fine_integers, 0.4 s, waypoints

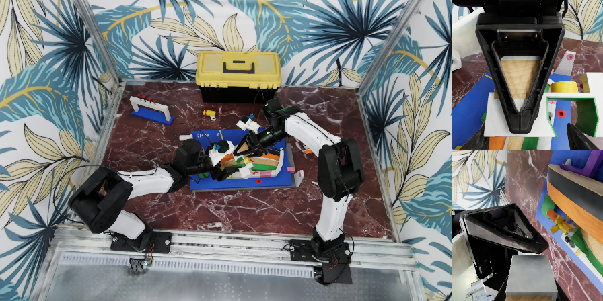R 278 -13 159, -33 81 -48, 22 -42 -88, 30. L 264 2 146, 38 -87 -31, -92 -39 -4, 73. Camera -179 10 979, 50 2 -87, 5 -100 1
27787,-1290,15936,-20270,-4476,2107,2980,26430,237,14630,17616,-12027,13200,7279

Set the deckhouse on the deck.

27792,-1314,15952,-20269,-4482,2100,57,27204,-172,15353,17540,-11850,13584,7360
